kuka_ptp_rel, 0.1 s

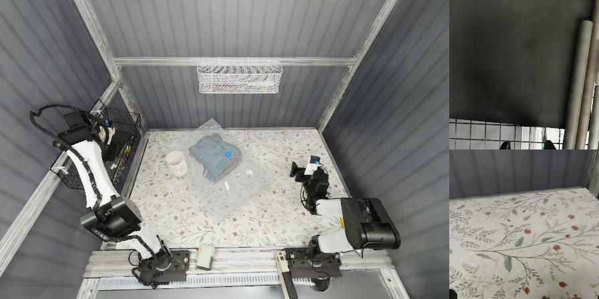R joints -3 83 17 53 5 3, 377 -337 129, 96 -13 -24, -14 -99 -3, 95. L joints 32 96 114 -78 0 35, 325 515 302, 40 26 -88, 1 -96 -28, 23. Camera -120 62 885, 63 -1 -78, -2 -100 0

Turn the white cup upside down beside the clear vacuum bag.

L: GRIP(23.0)
